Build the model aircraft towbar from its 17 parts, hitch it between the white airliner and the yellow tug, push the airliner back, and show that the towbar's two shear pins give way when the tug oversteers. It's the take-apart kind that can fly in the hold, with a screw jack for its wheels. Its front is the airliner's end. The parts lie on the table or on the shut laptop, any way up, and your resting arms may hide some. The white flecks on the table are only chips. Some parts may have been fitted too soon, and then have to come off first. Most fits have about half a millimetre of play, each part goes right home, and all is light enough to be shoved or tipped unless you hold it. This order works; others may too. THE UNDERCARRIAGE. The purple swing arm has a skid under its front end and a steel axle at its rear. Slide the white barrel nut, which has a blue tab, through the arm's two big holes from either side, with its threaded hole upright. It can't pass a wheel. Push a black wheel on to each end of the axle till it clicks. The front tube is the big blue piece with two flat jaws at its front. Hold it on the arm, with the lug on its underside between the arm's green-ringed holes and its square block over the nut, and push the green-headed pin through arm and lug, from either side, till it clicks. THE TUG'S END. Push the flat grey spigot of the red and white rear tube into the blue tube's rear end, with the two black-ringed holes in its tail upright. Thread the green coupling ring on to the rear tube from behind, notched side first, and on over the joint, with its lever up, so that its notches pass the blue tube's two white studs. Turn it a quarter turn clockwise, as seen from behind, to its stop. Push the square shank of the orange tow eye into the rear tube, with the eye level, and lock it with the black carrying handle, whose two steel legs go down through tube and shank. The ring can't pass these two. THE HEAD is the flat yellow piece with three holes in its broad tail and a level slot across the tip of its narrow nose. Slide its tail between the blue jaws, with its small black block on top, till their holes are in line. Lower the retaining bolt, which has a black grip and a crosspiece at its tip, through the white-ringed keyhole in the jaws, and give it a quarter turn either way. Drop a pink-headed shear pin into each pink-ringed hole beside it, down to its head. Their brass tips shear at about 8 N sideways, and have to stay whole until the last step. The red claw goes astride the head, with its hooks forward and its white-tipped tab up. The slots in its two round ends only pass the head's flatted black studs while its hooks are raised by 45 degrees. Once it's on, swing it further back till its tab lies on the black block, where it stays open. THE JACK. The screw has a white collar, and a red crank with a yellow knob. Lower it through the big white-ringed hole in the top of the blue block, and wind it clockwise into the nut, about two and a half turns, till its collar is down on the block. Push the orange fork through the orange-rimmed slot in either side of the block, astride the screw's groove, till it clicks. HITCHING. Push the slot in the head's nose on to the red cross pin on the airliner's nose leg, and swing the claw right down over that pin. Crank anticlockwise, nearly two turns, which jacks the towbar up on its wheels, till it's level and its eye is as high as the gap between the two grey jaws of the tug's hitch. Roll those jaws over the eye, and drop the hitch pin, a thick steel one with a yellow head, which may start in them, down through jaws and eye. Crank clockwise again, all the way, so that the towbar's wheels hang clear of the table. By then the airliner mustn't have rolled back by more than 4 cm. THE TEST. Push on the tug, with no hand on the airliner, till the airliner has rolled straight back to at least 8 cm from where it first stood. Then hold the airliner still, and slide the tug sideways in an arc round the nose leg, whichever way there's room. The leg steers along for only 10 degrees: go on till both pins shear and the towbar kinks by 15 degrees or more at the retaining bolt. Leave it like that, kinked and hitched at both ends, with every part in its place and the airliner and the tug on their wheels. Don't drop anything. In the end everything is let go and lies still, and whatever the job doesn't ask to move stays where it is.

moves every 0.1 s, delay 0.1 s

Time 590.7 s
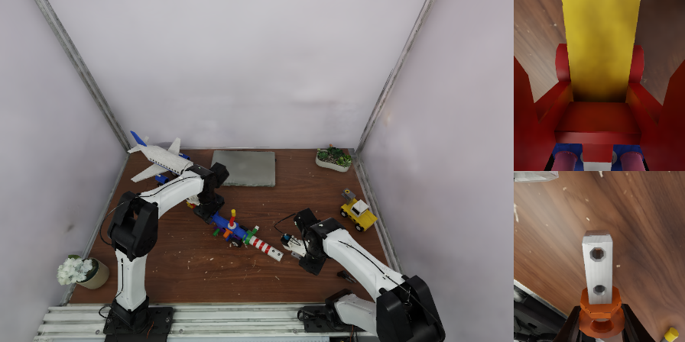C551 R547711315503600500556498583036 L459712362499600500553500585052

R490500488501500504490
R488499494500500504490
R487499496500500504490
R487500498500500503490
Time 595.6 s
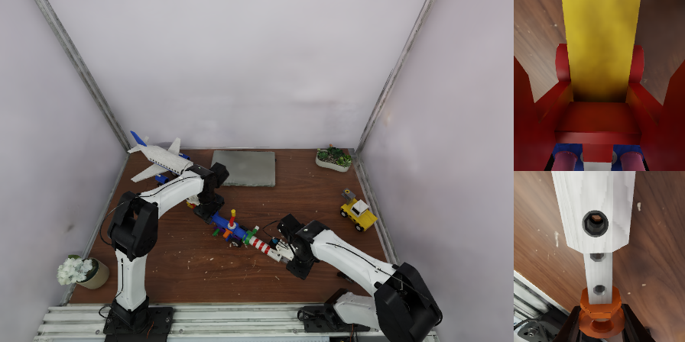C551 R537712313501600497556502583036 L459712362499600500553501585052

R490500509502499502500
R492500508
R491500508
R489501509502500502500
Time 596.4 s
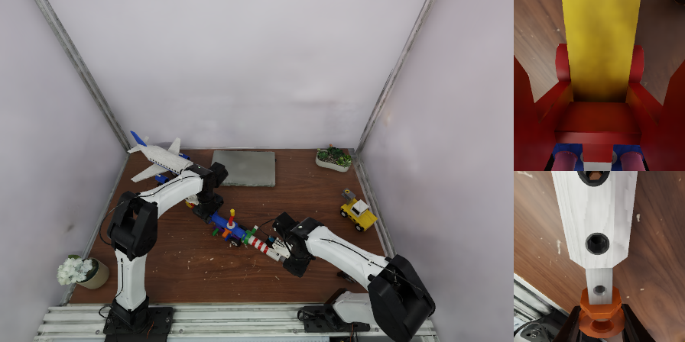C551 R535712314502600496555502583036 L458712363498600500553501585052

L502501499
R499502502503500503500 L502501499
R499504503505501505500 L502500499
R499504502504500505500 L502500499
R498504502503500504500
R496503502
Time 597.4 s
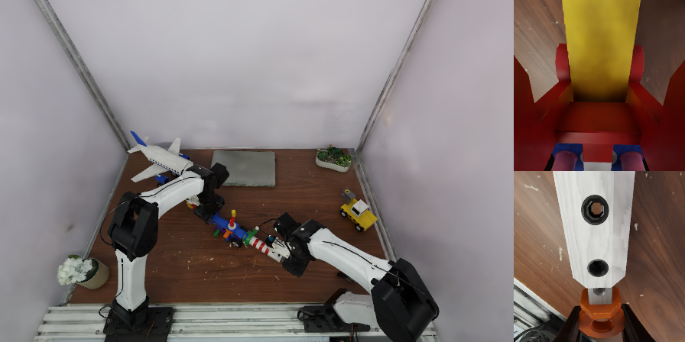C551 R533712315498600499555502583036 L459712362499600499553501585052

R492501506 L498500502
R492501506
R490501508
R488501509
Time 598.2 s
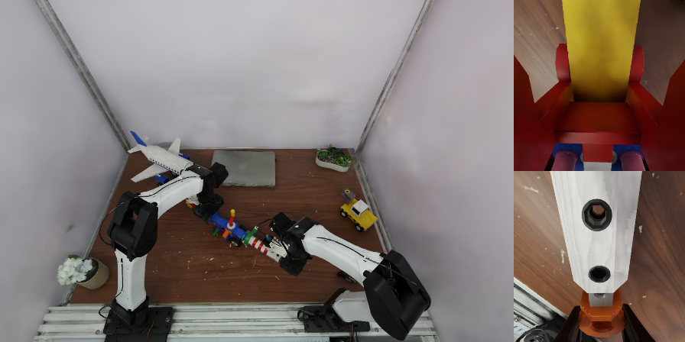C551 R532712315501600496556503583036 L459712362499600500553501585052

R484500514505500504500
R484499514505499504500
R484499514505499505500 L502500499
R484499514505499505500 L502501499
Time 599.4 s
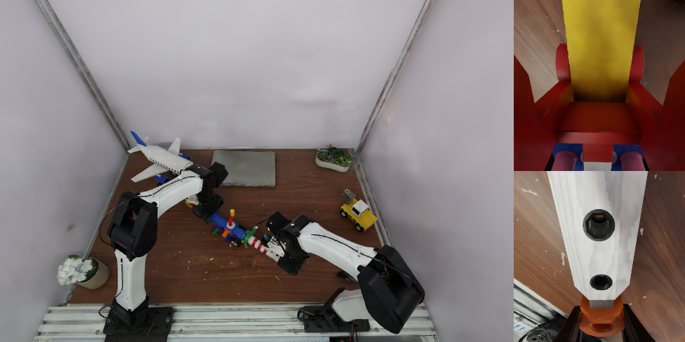C551 R529713317501600497555502583036 L459712362499600500552501585052

R494499507503500503500
R496499505502500503500
R496499505502500503500
R496499505502500503500
R496499505502500503500
R496499505502500502500
R496499504502500502500
R496499504
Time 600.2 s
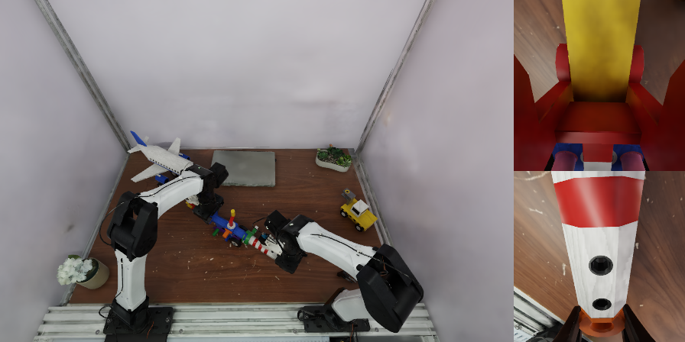C551 R529713318501600498555502583036 L459712362499600500552501585052

R497499504
R497499503
R497499502
R498499502
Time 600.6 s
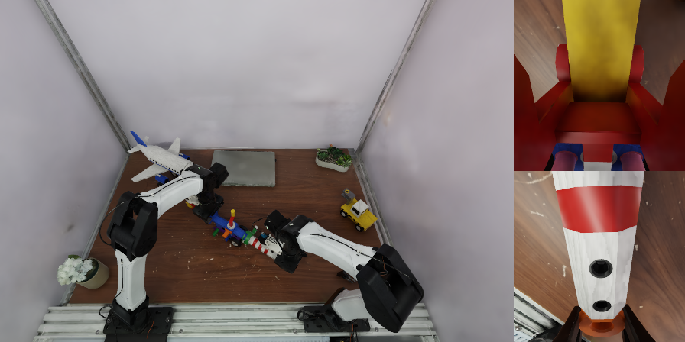C551 R528713318500600498555502583036 L459712362499600500552501585052

R498499503501500501518
R498499503501500501518
R503499498499500499512
R517504485494500493500 L498500502
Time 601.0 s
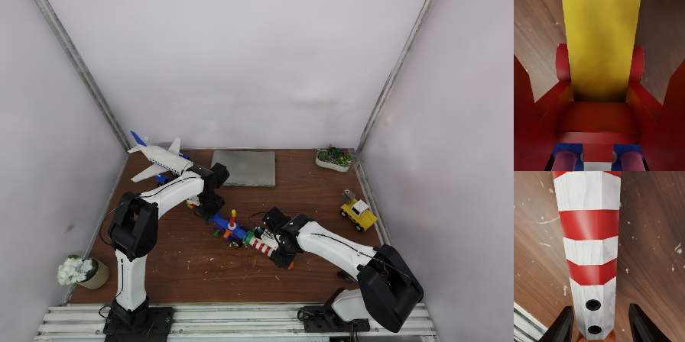C551 R522712323490599506555500584052 L459712362499600500553501585052

R522506479492501490500 L497500502
R523506478491501490500 L497500502
R528493476490501487500 L498500501
R533479476489500486500 L498500501
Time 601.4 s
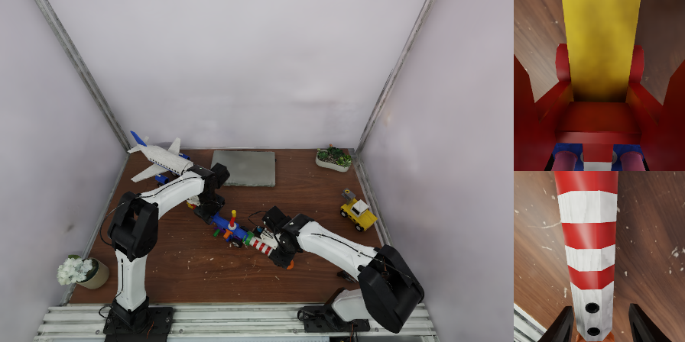C551 R524711322492600504555501584052 L460712362499600500553501585052

R541474484491500483500 L498500501
R547473493494500481500
R546482494494499481500
R550489492492498480500
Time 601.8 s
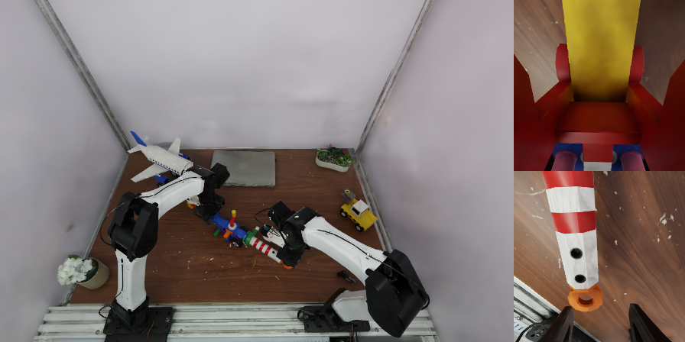C551 R531705322502600501556498583052 L459712362499600500553501585052

R552492493491497479500
R547494493491498481500
R547498492490497481490
R550501490488497480490
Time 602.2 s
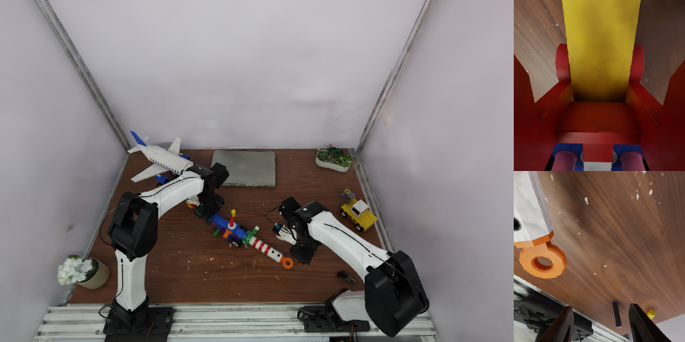C551 R545703323517598497556492583049 L459712362499600500553501585052

R544502490488497482494
R544507485485496482492
R543510480484496483492
R543511478483496483500
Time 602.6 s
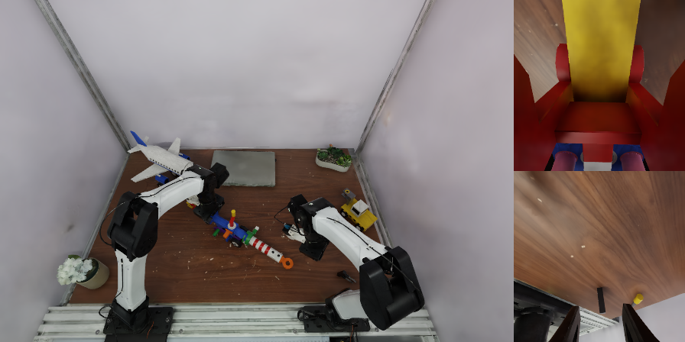C551 R556705323530595492555490583036 L459712362499600500553501585052

R532506481486496487500
R526504482487497489500
R523504481487498491500
R522505480486499491500
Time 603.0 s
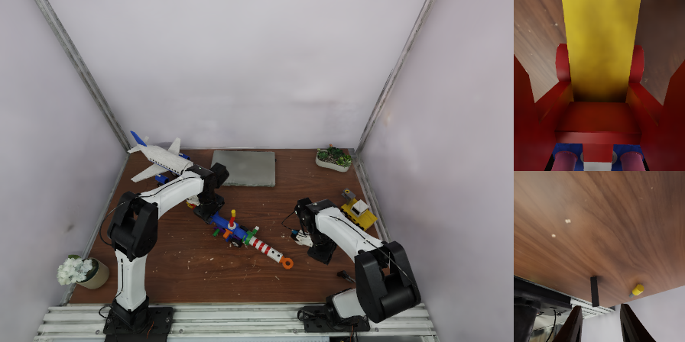C551 R563707321537592486553491584036 L459712362499600500553501585052

R520504480487499492500
R517503482488498493500
R516502482489499493500
R515502482488499493500
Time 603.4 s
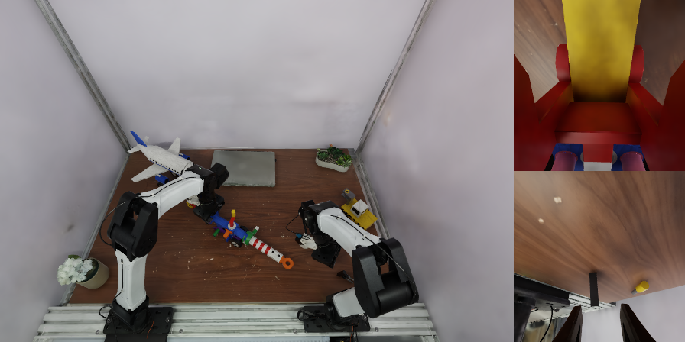C551 R567709319540590481553494584036 L459712362499600500553501585052

R515502482488499493500
R515501482488499494500
R512499483490499494500
R510498485491499495500
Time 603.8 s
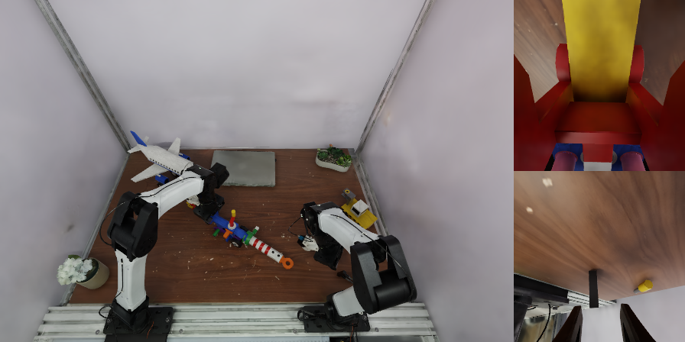C551 R569710318542588478554495584036 L459712362499600500553501585052

R508498486491499495500
R507498486491499496500
R507498485491499496500
R507497485491499496500
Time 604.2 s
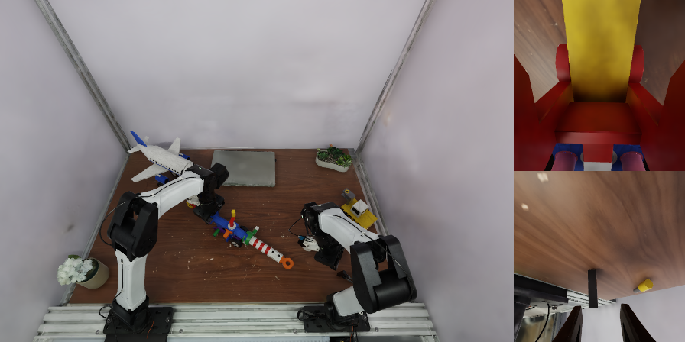C551 R569711318542588478553495584036 L459712362499600500553501585052

R507497486492499496500
R505497489493499497500
R504497492495500498500
R502498495497500499500
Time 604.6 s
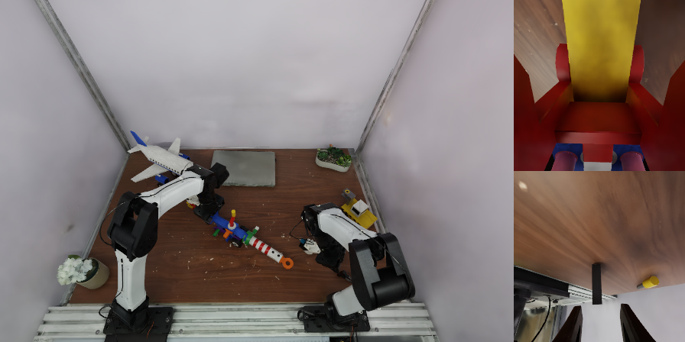C551 R571710315545585473553499585036 L459712362499600500553501585052

R501499498
hold
hold
hold
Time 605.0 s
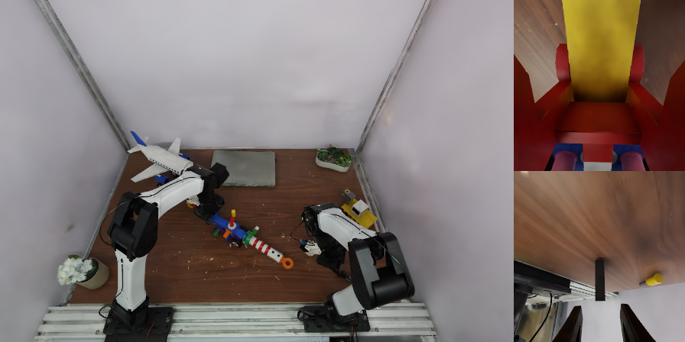C551 R571710314546584472553500585036 L459712362499600500553501585052

R502508502502499500500
R504515502503499500500
R505517504504498501500
R504516506505499501500
R503515507505499501500
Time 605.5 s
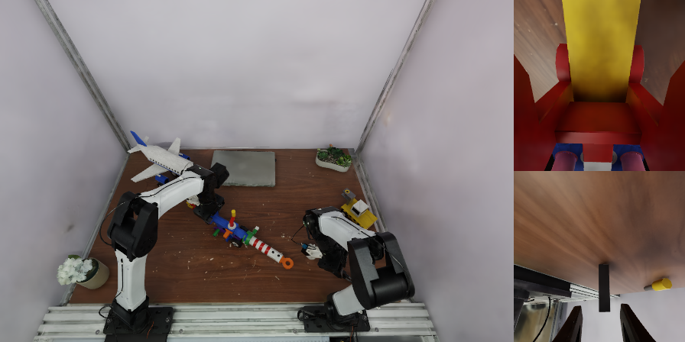C551 R573713312546584471552501585036 L459712362499600500553501585052

R503513506504499501500
R503512505504499501500
R503510505503499500500
R503509503
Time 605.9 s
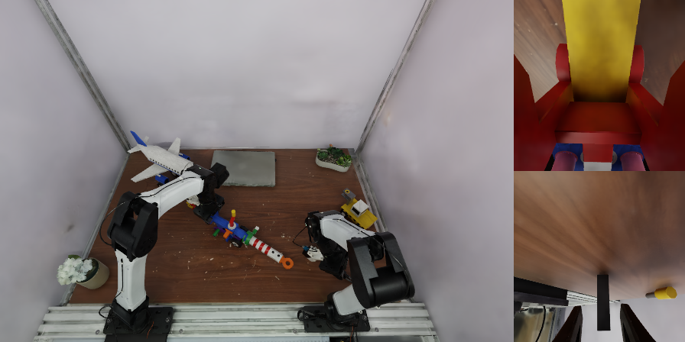C551 R574716311546584472552501586036 L459712362499600500553501585052

R503509502501500500500
R502507502
R500505504
R499504505503500501500
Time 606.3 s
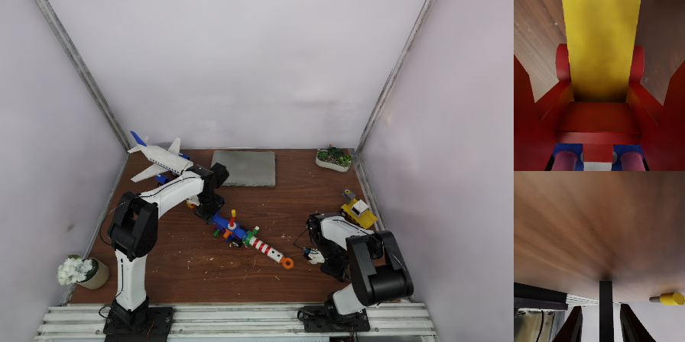C551 R575718310547583470552502586036 L459712362499600500553501585052

R499503505503500501500
R499503505
R499503505
R499502504
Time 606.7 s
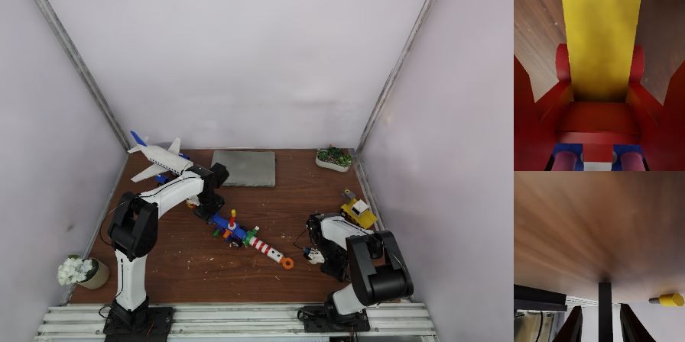C551 R575718311546584471552501586036 L459712362499600500553501585052

R500501503502500500464
R500501502501500500464
R500500501501500500486
R500500501500500500491
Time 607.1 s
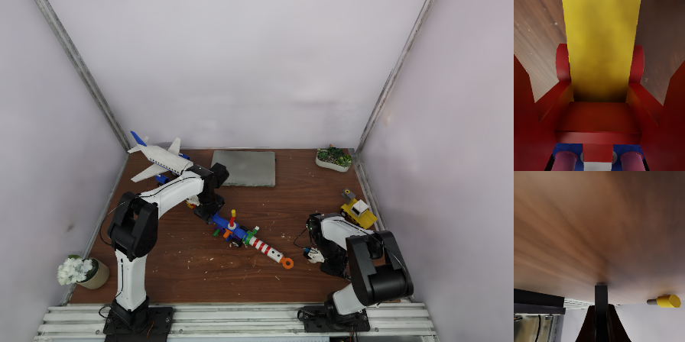C551 R575719311546584472552500586010 L459712362499600500553501585052

R500500500500500500491
R500500501500500500491
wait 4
R498485498
R496470496499501501490
R491471500503502504490
R486478504507503507490
R483488504508504508490
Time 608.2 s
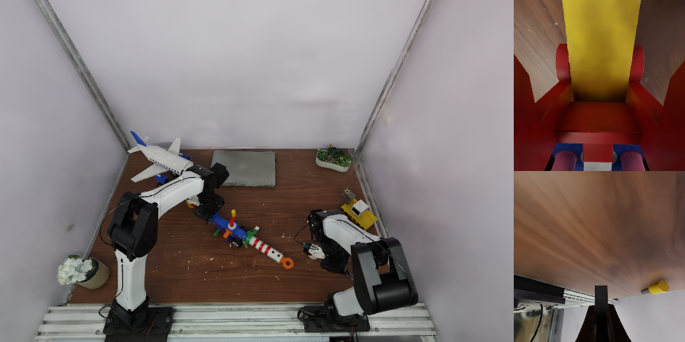C551 R575713313545586475552497585010 L459712362499600500553501585052

R480493506510504509490
R474495513514505512490
R468496519518505516490
R462496522521505519490
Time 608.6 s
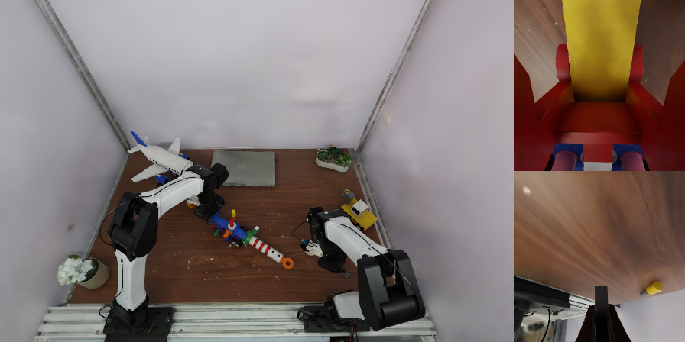C551 R570712315537591483554493584010 L459712362499600500553501585052

R459496524521505520490
R457494522520504522490
R456493520519504522490
R455490518518503524490
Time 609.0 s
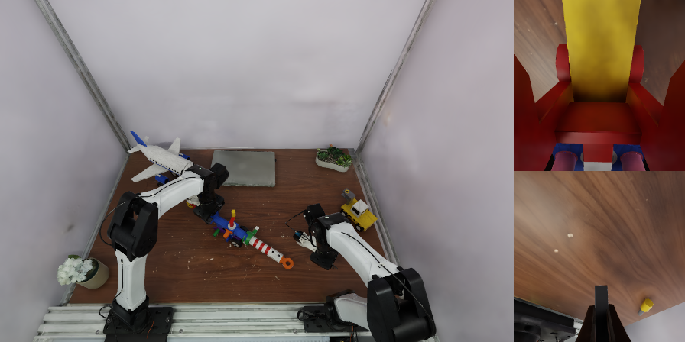C551 R559710322519598504559486580010 L459712362499600500553501585052

R454488517517502524490
R454485516516501525490
R453483515516500526490
R452479513515499527490
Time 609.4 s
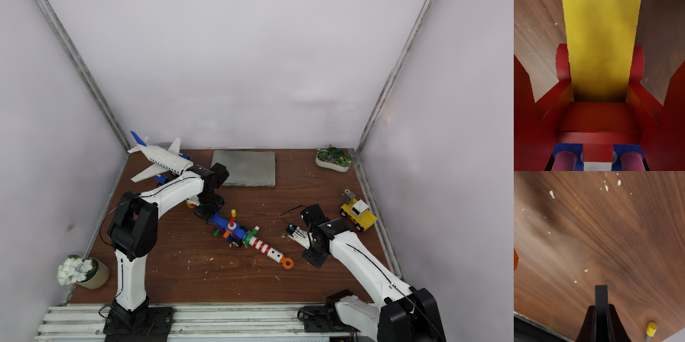C551 R549707325502598517561485578010 L459712362499600500553501585052

R451476512515498528490
R451472510514497528490
R451469508513496529490
R451466505513494529490
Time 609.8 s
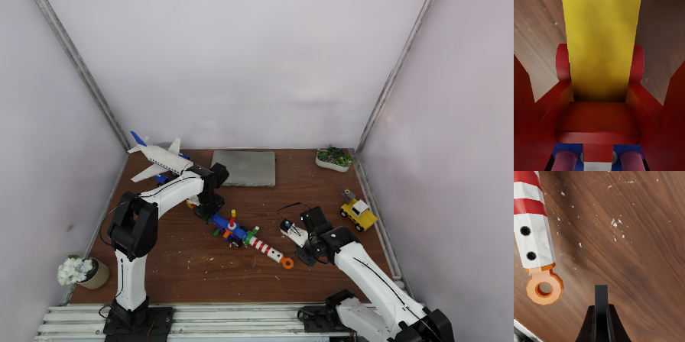C551 R538702327480593530562489577010 L459712362499600500553501585052

R451463502512493530490
R452459499512492530490
R453455498513491530490
R463469498510492524490
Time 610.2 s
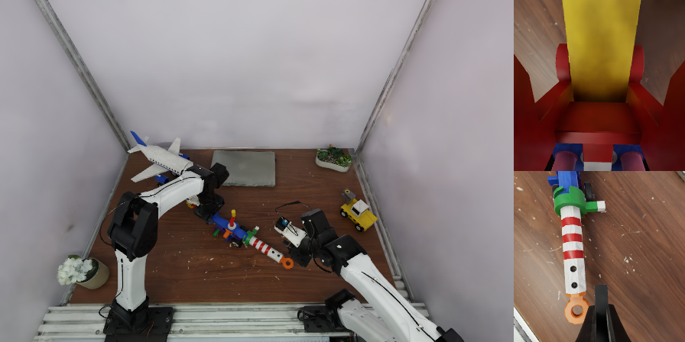C551 R527693327457582538560494580010 L459712362499600500553501585052

R473482498507494517490
R481493499503496512490
R484495499503497510490
R485494500504497510490
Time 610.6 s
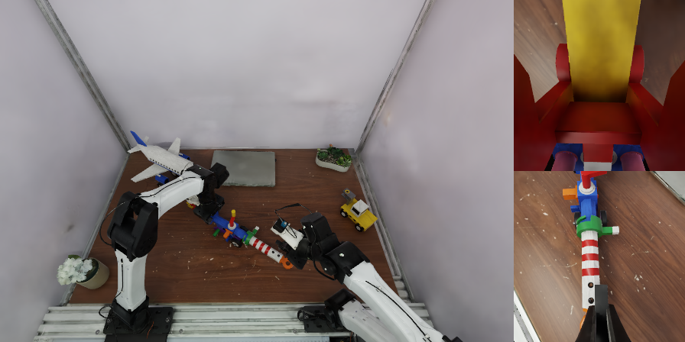C551 R522691326446575539557498582010 L459712362499600500553501585052

R485494499504496509490
R485492500505496509490
R486489501505497508490
R487487502504497508490
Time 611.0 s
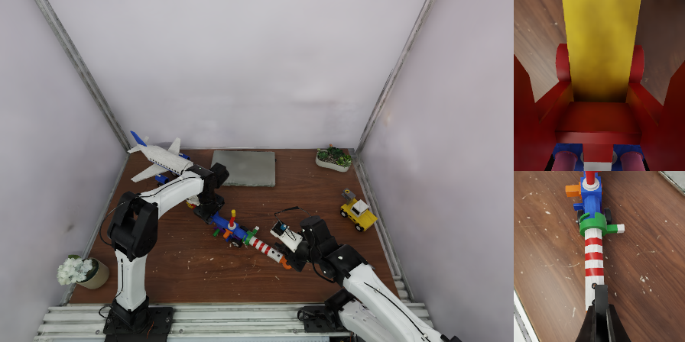C551 R521694324445574538556499583010 L459712362499600500553501585052

R488486503504498508490
R489486503504498507490
R490487503504498507490
R491488502503498506490
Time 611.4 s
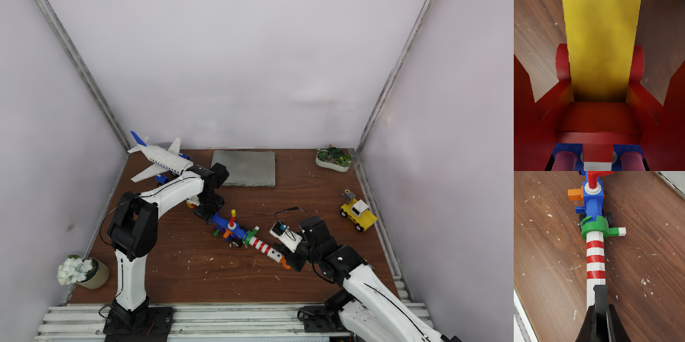C551 R520693325443572539556499583010 L459712362499600500553501585052

R493492501502499504490
R496495500
R498497500
hold
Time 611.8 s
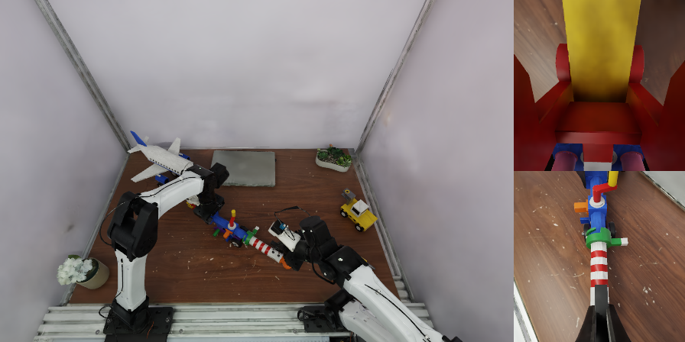C551 R518691325439569539555500584010 L459712362499600500553501585052

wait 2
R501502500
R501505499
R501505499
R501509499
R502511499
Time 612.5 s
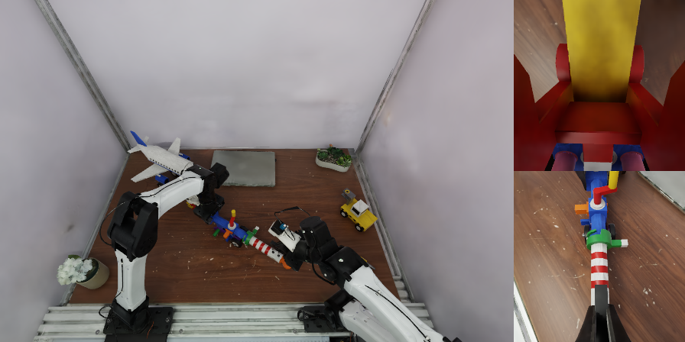C551 R518691325439568540555500584010 L459712362499600500553501585052

R502510499
R501507500
R501504501
R501504500
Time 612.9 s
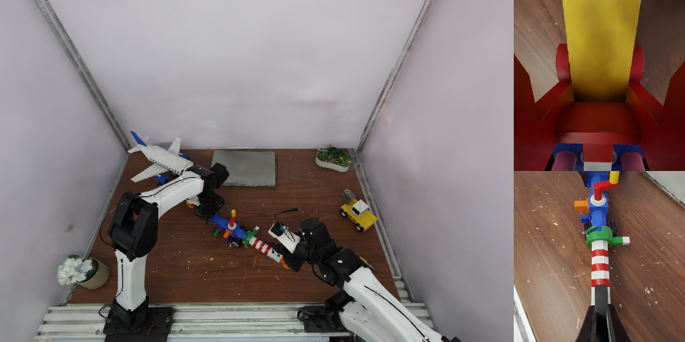C551 R518692325439568540554500584010 L459712362499600500553501585052

R502504500
R502505500
R502504500
R502503500
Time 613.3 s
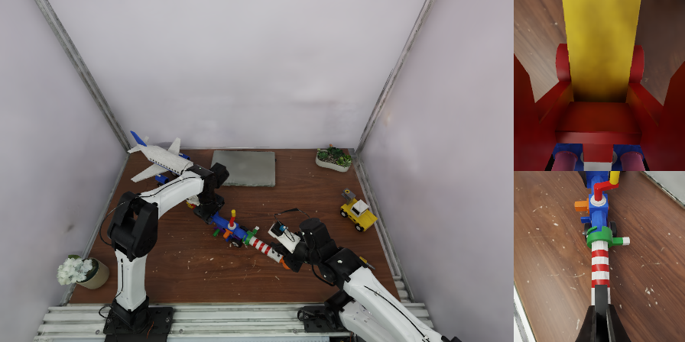C551 R518693325439568540554500584010 L459712362499600500553501585052

R501502501
R501501501
hold
hold
hold
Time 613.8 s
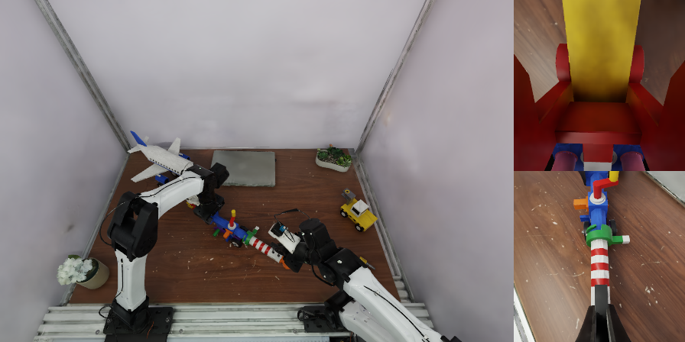C551 R518693325439569540555500584010 L459712362499600500553501585052

R500501500
R500502500
R500503500
R500504500
R499504500
R499505500
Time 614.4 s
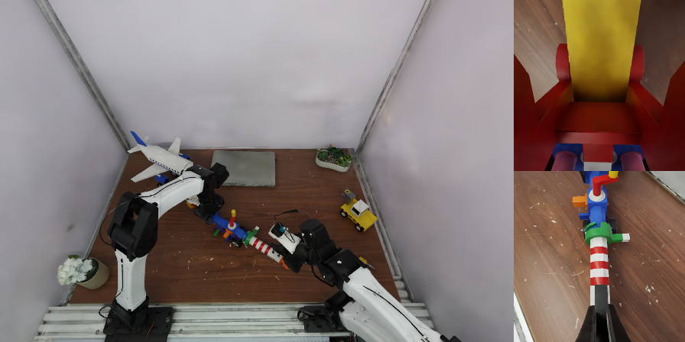C551 R518694325440569540555500584010 L459712362499600500553501585052

R499505501501499500506
R499506501
R499506501
R499507501
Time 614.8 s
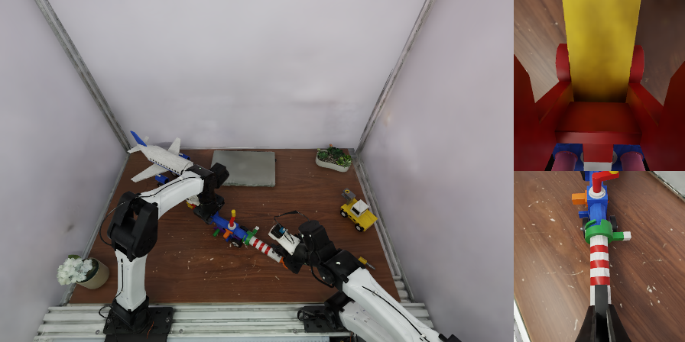C551 R518696325439569540555500584011 L459712362499600500553501585052

R499506501
R499507501
R499507501
R499507501
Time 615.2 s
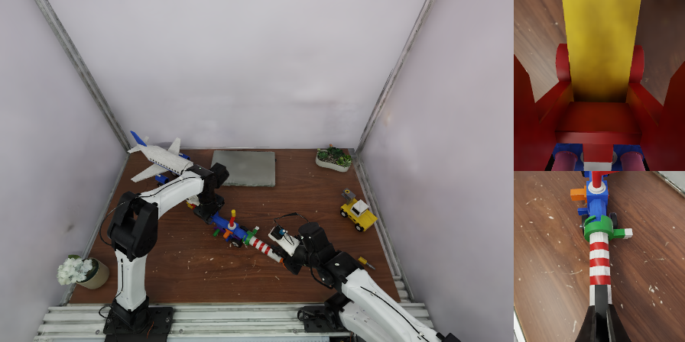C551 R518698325439569540555500584011 L459712362499600500553501585052

R499507501
R499506501
R499505501
R499504500
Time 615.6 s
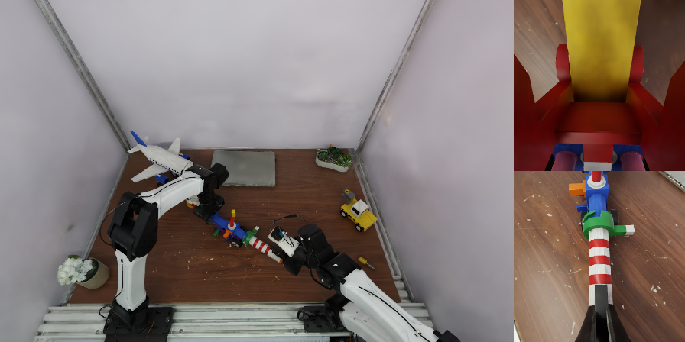C551 R518701325439568540555500584011 L459712362499600500553501585052

R499504500
R499503500
R499502500
hold
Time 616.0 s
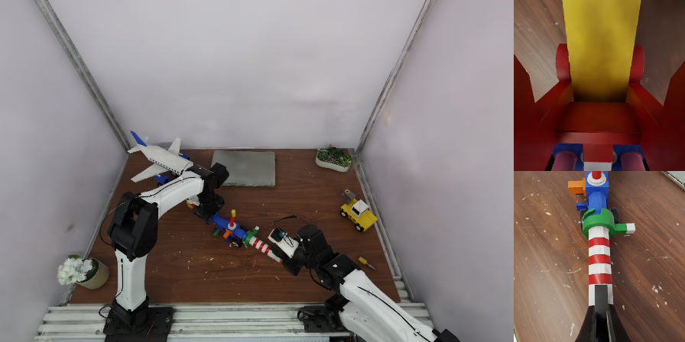C551 R518702325439568540555499584011 L459712362499600500553501585052

hold
hold
R499501500500500500518
R499501500500500500518
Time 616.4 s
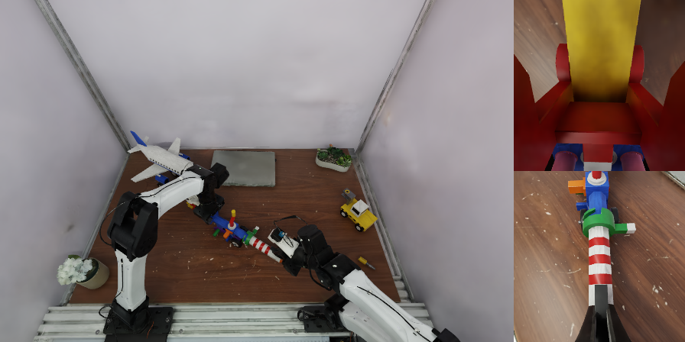C551 R518702325439568540555499584013 L459712362499600500553501585052

R500500500500500500512
hold
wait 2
R510496489496499498500
R520492478492497497500
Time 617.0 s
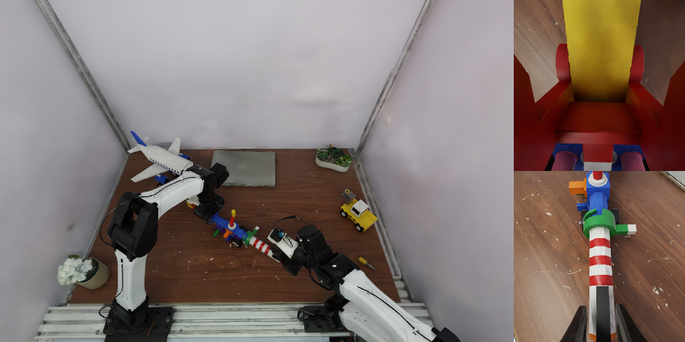C551 R518702324439569540554499584028 L459712362499600500553501585052

R518492478492497497500
R508479482489494499500
R498474484484491501500
R491473492480491502500
